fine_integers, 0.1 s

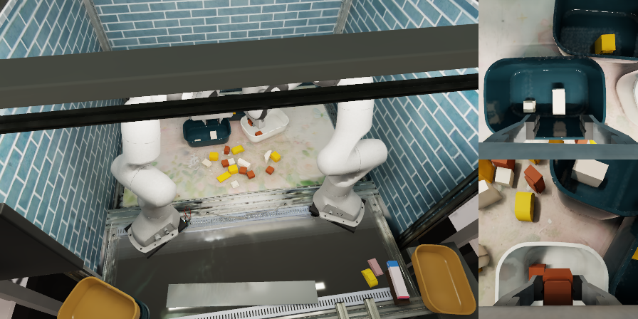R 461 -83 90, -1 -2 -100, 92 39 -2, 31. L 451 115 124, 0 1 -100, 1 -100 -1, 51. Camera -571 113 1191, 59 -8 -81, -13 -99 0
46121,-8338,8953,17316,26124,-364,3071,45142,11501,12435,-31276,-196,-43,5065

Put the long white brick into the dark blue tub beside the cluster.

46729,-7542,4836,17636,26104,-82,2606,41524,10885,13234,-31272,2316,86,5301
